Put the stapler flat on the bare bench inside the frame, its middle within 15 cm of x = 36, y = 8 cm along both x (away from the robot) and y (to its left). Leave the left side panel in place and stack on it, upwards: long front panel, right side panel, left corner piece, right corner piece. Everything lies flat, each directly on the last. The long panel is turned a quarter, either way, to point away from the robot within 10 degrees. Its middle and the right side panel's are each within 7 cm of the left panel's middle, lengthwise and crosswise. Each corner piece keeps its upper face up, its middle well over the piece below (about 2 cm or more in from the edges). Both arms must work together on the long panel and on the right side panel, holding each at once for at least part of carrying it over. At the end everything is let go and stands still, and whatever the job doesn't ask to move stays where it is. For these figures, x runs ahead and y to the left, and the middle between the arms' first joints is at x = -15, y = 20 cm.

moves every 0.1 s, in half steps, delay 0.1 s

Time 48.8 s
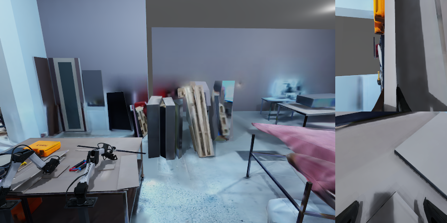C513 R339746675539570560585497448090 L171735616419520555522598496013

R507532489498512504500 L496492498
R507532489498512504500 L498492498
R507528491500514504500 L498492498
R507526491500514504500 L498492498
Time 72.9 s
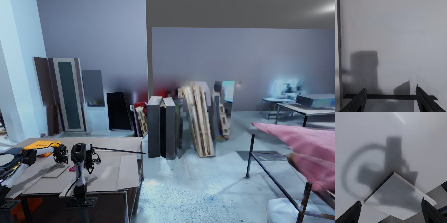C513 R308729583494600494567500426084 L202747648500591541600501498070

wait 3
R510498503502500498500 L498506500
R519496506504502500500 L496514498
R541492510510504501500 L494524495496498500500
R557488514516506504500 L493530491494498499500
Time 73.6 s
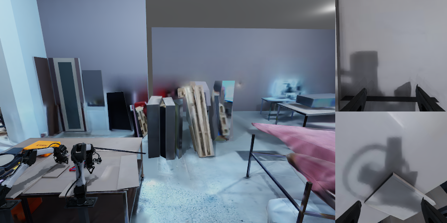C513 R310728584494600495566501425084 L202748648500591541600501498070

R569488513518506504500 L495526487492498499500
R576496504515506506500 L494532479490498501500
R559508498510502505500 L492530479490498501500
R557508498509500507494 L495528469486498501500
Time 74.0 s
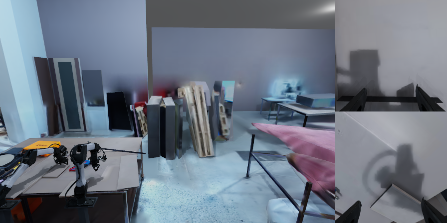C513 R323723589493599509560512421084 L202750647500592540600501498070

R556506502511500509494 L496526459482498500500
R556504502511502511500 L497528451478498500500
R556504502513502511500 L500526446476498499500
R556504504515500512500 L502526442474498499500
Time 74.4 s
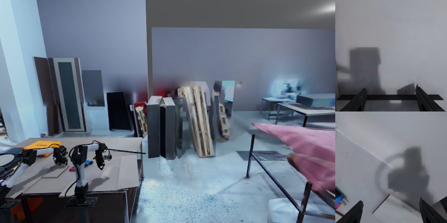C513 R335720591492598519556520420078 L202750645500593537600501498070

R552504503515500512500 L502526442474498499500
R554504504515500514495 L500526440474498499500
R554504506517500514495 L502526438474498499500
R550504507517500514500 L504526438474498499500
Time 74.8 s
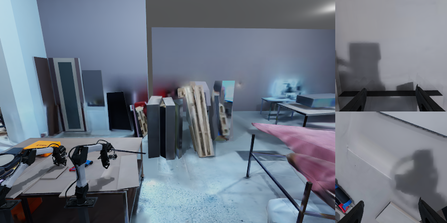C513 R348718593491595529551530420075 L201749640499596529600501498070

R552502507517500514500 L506524440474498499500
R555502510519500514500 L506524438472498499500
R553502514521500514500 L508524441474498499500
R557502514521500514500 L510522445476500499500
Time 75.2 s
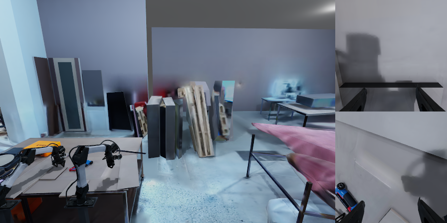C513 R362716593490591541545541421074 L201749633500598520600500499070

R561506514522500516500 L510520443476500501500
R559508516520500516500 L512520445478500502500
R559508512523500514494 L512518447478500502500
R561506512525500515494 L512516445476500501500
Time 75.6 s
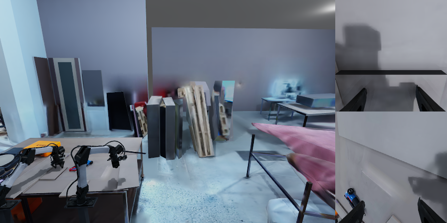C513 R373715593489586550540550423072 L201749628500599513600501499070

R559506510525500515500 L512516447478500500500
R560510506525500515500 L513516451480500500500
R562510502527500515500 L516516447480500500500
R558510502525500515500 L516514447480500500500
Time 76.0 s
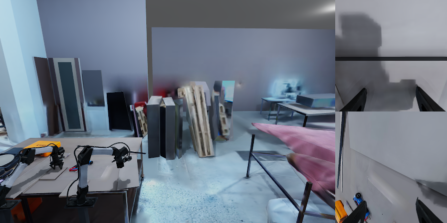C513 R386714592489579560534560427068 L201749622500600505600500499070

R560512500527500515500 L516514447482500500500
R562512498529500515500 L516514445482500500500
R559514496527500515500 L516514447482500502500
R559516492527500515494 L516514447486500503500
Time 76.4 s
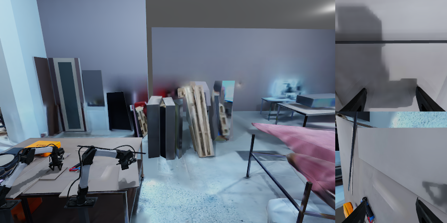C513 R398714589490572569528569433068 L202749616500600499600500499070

R561516490529500513494 L516514447488498501500
R557516490529498513500 L513514449490498501500
R558518486529500513500 L515514453492498501500
R560518484531500513500 L513514451492500501500
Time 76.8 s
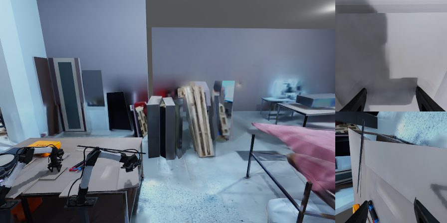C513 R410716585491563577522577440063 L203749610500600495600500499070

R556516486529500511500 L515514451492500501500
R558518482529500513495 L515514451492500501500
R560518482531500511495 L515516451494500501500
R556518484531500511500 L513516453494498501500
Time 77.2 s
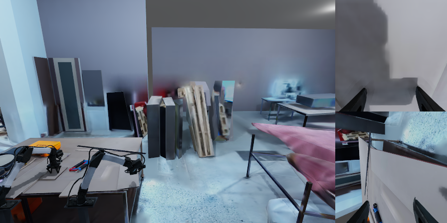C513 R422717580493554584517584448059 L204749605500600495600500499070

R556528480531502513500 L513516451492498501500
R558534482533502513500 L513516449492498501500
R552536483533502513500 L511516451492500501500
R542552482534504518500 L512516447492500501500
